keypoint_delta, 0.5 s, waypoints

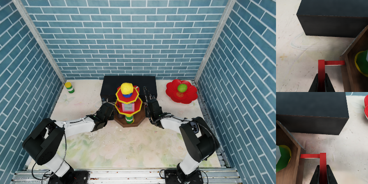R 100 800 519, -6 65 76, 100 0 8, 10. L -198 802 494, -6 66 75, 100 0 8, 10. Camera 890, 1 77 64, 100 -1 0

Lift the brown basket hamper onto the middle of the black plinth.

R499438511510502499490502497 L499436511489502497509502499
